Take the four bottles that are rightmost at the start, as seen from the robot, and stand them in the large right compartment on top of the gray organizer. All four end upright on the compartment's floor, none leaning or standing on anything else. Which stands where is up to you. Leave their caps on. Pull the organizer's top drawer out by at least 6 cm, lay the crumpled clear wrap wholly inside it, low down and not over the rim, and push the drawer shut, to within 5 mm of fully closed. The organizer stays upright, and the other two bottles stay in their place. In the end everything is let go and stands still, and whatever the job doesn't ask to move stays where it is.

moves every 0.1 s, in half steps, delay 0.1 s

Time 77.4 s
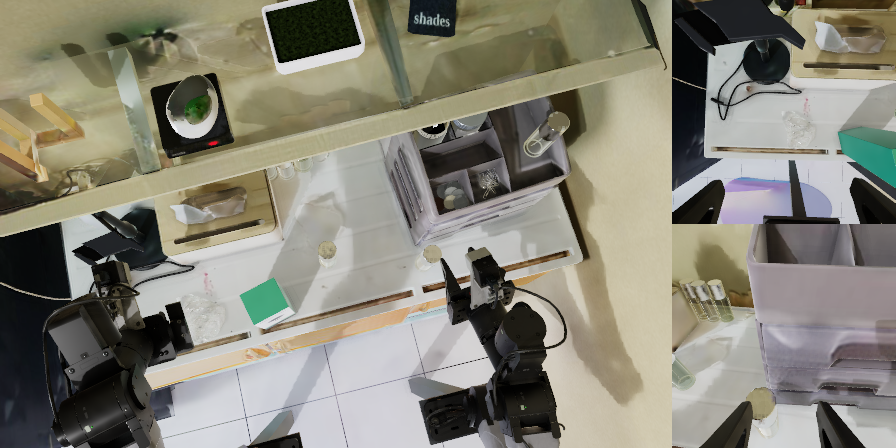C578 R545735286468535588594499535046 L427708261490589544596498527092

R499530498505514504500
R498524499505512504500
R496522499505510504500
R498520499505508504500
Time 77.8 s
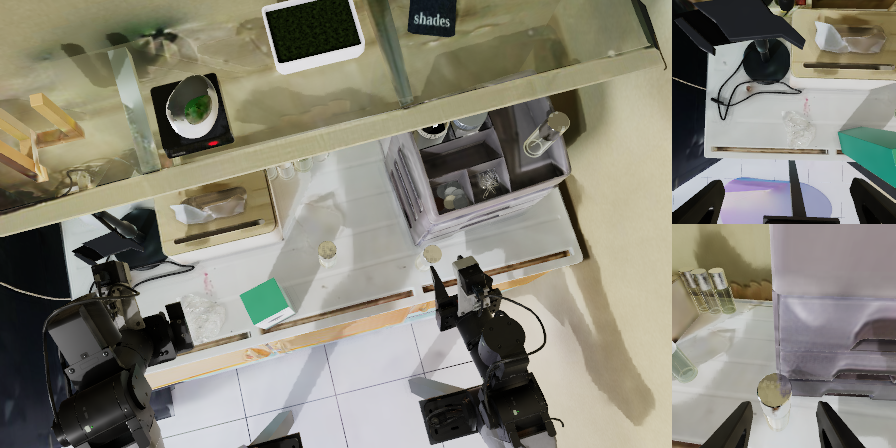C578 R542740284469536588594498533046 L427708261490589544596498527092

R500518500505508504500
R498518501505508504500
R496518501505506504500
R496518499505506504500
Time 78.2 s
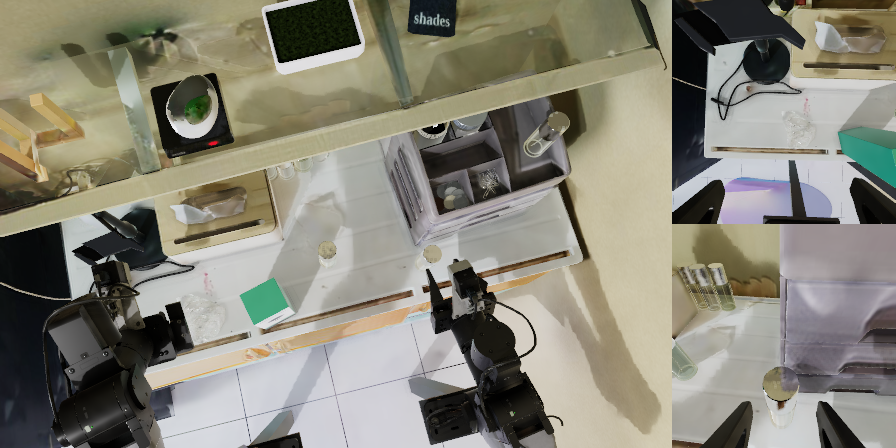C578 R541743284470536589595498532046 L427708261490589544596498527092

R500512500505506506500
R501508502505506506500
R505506506505506506500
R503506505503504503500
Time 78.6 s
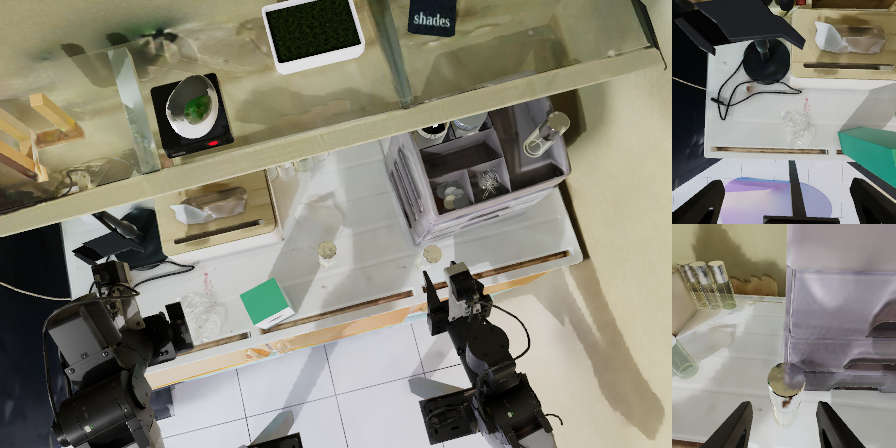C578 R540744283471535589595498531046 L427708261490589544596498527092

R501506504
R501506502
R501506502
R499504502
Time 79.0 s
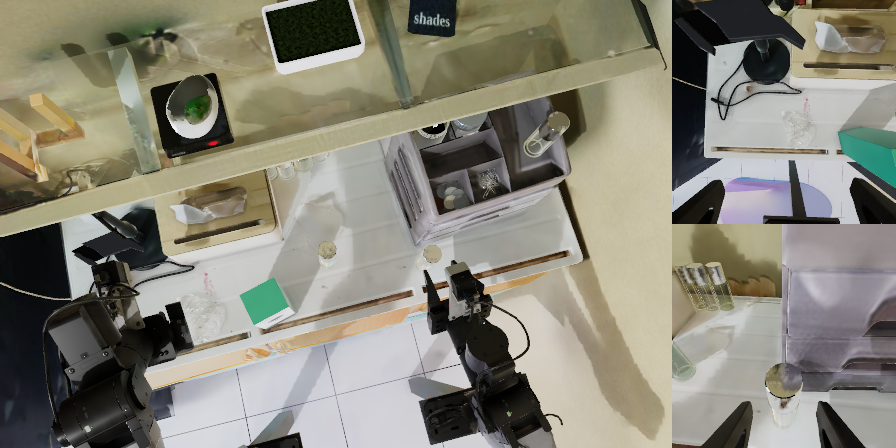C578 R540744283472535589595499530046 L427708261490589544596498527092

hold
hold
hold
hold
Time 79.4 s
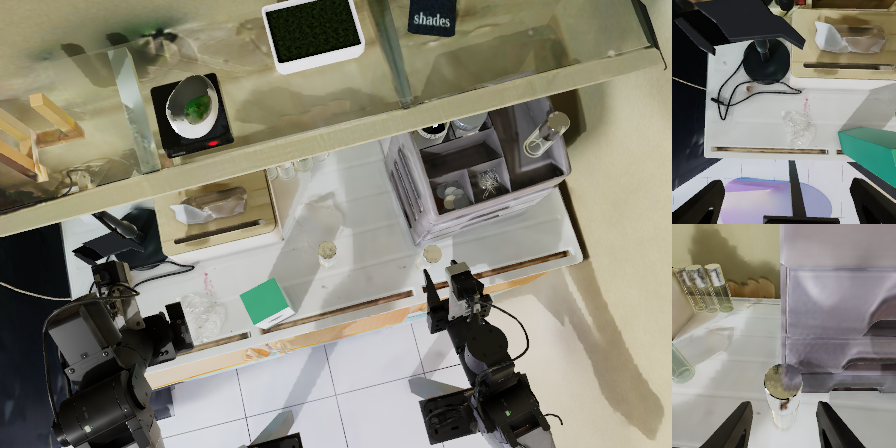C578 R540744284472534590595499530046 L427708261490589544596498527092

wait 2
R495514511
R489524522500496500500
R488530528
R488524528
